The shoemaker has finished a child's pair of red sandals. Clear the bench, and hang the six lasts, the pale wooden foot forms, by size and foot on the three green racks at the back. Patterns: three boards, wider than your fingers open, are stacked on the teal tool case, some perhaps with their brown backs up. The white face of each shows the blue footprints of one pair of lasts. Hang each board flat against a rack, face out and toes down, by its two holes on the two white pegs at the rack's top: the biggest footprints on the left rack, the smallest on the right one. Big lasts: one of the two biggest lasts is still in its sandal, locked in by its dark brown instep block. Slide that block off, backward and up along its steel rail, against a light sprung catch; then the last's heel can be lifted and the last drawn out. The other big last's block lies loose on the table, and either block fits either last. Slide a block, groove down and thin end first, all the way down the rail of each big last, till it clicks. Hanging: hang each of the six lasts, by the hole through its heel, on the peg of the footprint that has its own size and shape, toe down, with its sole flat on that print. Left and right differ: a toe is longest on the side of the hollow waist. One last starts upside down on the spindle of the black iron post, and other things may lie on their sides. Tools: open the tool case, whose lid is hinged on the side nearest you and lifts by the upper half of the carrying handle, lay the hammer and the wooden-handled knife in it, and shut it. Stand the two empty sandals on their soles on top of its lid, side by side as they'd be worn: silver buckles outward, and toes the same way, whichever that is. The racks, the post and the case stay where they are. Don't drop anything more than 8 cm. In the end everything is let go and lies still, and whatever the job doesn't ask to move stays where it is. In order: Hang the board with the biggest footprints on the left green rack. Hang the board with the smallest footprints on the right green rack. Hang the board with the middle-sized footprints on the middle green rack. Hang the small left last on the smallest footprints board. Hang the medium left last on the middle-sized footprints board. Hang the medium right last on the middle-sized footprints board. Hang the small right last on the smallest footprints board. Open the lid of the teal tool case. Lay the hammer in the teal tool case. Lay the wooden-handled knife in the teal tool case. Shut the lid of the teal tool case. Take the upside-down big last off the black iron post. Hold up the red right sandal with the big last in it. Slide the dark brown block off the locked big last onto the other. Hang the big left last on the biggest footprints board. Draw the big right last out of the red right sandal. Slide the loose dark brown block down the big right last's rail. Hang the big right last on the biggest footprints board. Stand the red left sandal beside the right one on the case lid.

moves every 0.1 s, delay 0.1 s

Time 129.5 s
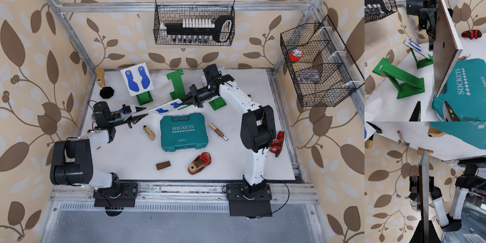C563 R489683366408532479531530410006 L454689361593510535531529409027

R490480507504499507495 L509493503506500500500
R492479506505499507495 L507493502506500500500
R494479505505499507495 L504493501505500500500
R495479504506498507495 L502493501505500500500
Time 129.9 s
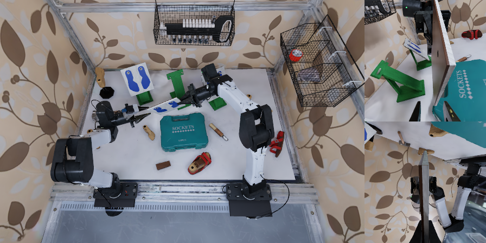C563 R487683367407532479530528409006 L456689362593510535531530410027

R496479504506498507495 L501493500505500500500
R496480503506498507495 L501493500505501500500
R497480502506498507495 L501493499505501500500
R497481501505498506495 L501494499504501500500
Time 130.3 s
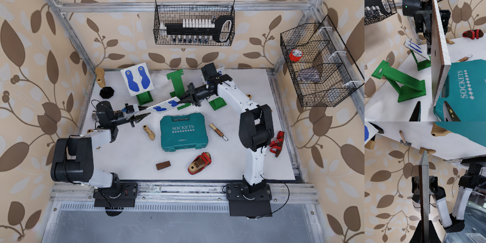C563 R487682368407531480530530409006 L456689362593509536531531410027

R498484500504498505495 L501495499503501500500
R499487499503499504495 L501496499
R500493498 L501497499
R501496498 L501497499
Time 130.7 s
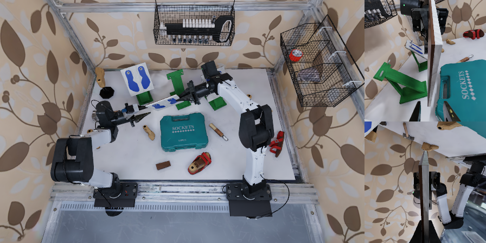C563 R486679369406528480529534411006 L456688362593509536531533411027

R501498497 L501498499
R502498497 L500498499
R502499497 L500499499
R501499497
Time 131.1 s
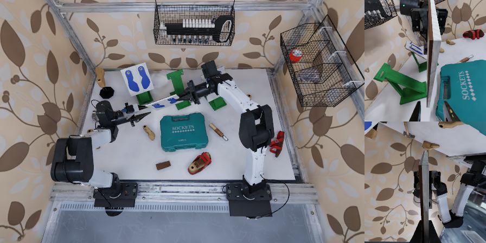C563 R486678369406527480529535411006 L456688362593508535531533411027

hold
hold
hold
hold
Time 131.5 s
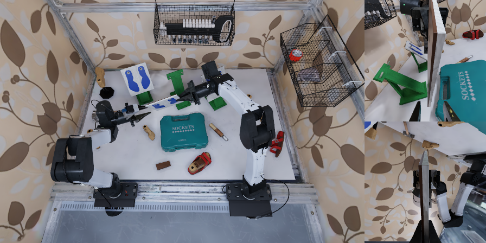C563 R486678368406527480529535411006 L457688362593508535530533411027

hold
L505500502
L511501504
L515502506501500500500
L513503509
L509506511
L505507510499497500500
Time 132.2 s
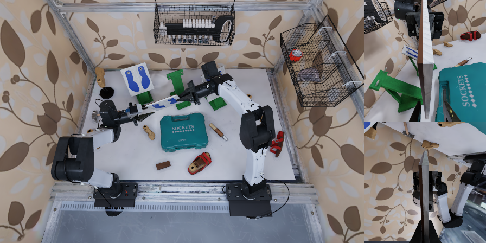C563 R486678368406527480529535411006 L461687362594507532528536411027

L505506509499497500500
L506506509499497500500
L507506510498497500500
L507507510498497500500
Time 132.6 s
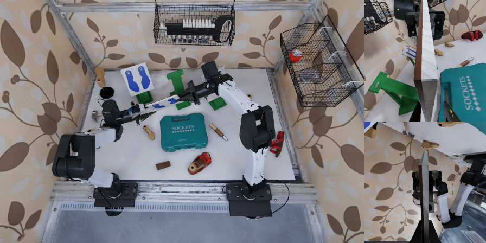C563 R486678368406527480529535411006 L464687363594507532528537411027

L504507509498497500500
L502507508497497500500
L500507507497497500500
L500507506497498500500
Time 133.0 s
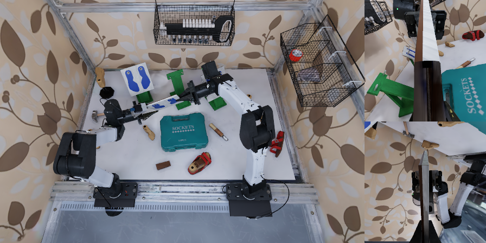C563 R486678368406527480529535411006 L465687364594507533528538412027

L500507505497498500500
L500507505497498500500
L500506504498498500500
L500504503
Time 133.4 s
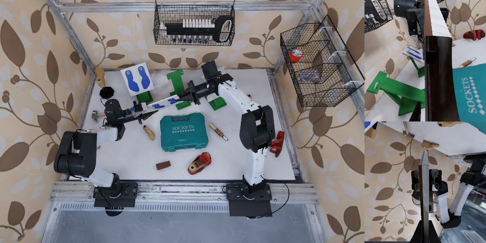C563 R486678368406527480529535411006 L465689365594508534529536411027

L499501502
hold
hold
hold
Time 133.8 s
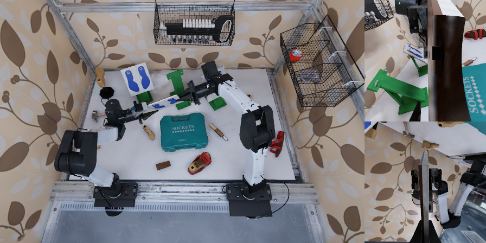C563 R486678368406527480529535411006 L465689365593508535530536412027

L500500500500500500474
L500500500500500500474
L500500500500500500491
L500500499500500500495
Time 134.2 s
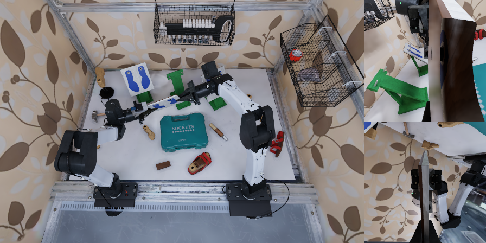C563 R486678368406527480529535411006 L465689365593508535530535411006

L500500499500500501495
L500500499500500500495
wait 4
R500500501499500500520
R500500501499500500520
R500500501500500500515
hold
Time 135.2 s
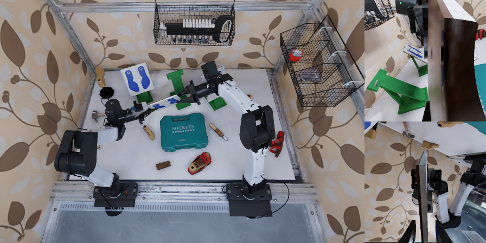C563 R486678368406527480529534411024 L465689365593508535530535411006

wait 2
R504501502500500500500
R508501504499501499500
R516499506
R522497506
R528497507 L503503507496500500495
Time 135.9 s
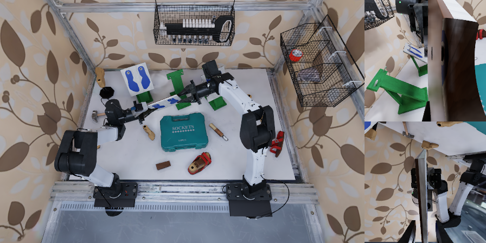C563 R489676369406528481529535411024 L465689365593508535530535411006

R529500506 L506506514492500500495
R524504499502499497500 L511510526485500500495
R520506493507498494500 L514513536479500500495
R521514490512497490500 L516516541474500500495
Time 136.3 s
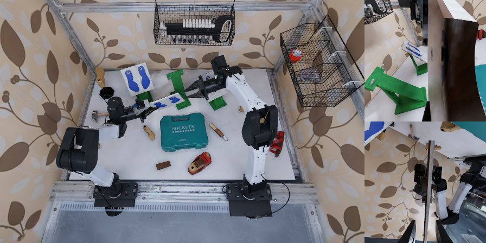C563 R497675371406530483528538412024 L468691371594511533529527408006

R525519491517498486500 L516519541471499500495
R528520493522498484500 L517521540469499500495
R531519495524498483500 L517523539468499500495
R532519497525498482500 L517523538468500500495
